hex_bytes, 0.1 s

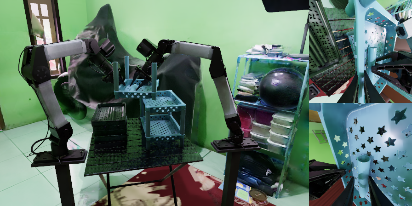R -98 237 996, -62 78 -2, 78 62 -4, 32. L -157 229 1001, 62 76 17, 78 -63 -4, 12. Camera 504, 0 31 95, 100 0 0

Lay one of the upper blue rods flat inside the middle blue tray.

7F67F272B8258B4763796800800800800800800FFF
